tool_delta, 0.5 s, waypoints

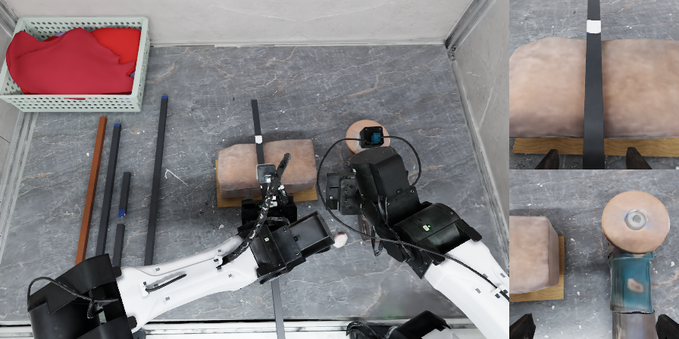R 197 627 229, 1 78 62, 100 -4 3, 93. L 21 688 218, -9 61 79, 99 0 11, 51. Camera 781, 0 93 37, 100 0 0

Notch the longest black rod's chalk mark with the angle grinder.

R444552509494503497501 L500500500500500500499
